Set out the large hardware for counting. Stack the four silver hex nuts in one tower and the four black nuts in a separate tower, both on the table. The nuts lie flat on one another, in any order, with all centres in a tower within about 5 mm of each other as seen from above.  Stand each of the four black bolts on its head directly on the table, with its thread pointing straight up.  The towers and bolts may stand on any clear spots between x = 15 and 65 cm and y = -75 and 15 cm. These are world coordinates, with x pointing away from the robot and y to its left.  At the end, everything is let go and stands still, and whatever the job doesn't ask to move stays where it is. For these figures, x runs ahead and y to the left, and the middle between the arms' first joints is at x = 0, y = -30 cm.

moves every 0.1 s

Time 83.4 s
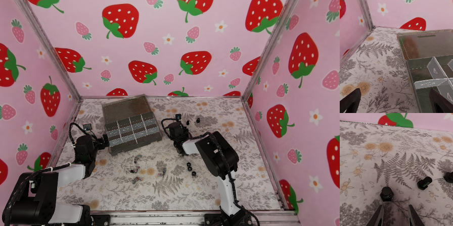C550 R514716401508556583599490497036 L403696378478538590597502523095

R514466474484526502500
R517471466480532505500
R518472460477536508500
R516470457477541514500
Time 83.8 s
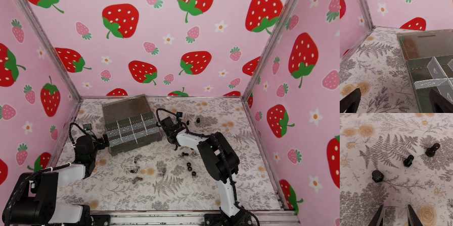C550 R516711392526573563596489474033 L403696378478538590597502523095

R515475454476544517500
R512485452475546522500
R509494450474547526500
R506494453476547530500
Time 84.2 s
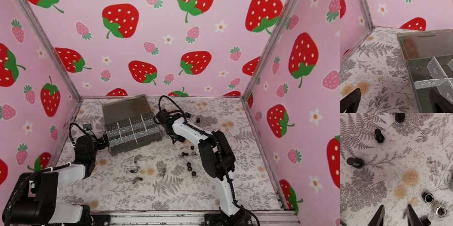C550 R517708380530590531579494440033 L403696378478538590597502523095

R504490459480547533500
R502487466484545534500
R498483470488543535500
R497479473493539534500
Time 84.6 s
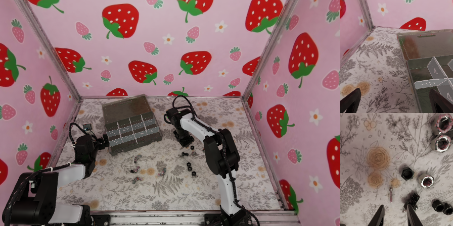C550 R521712368512599501548495412033 L403696378478538590597502523095

R496474477497536532500
R495476485501531528500
R494480492503527525500
R495488497504520518500
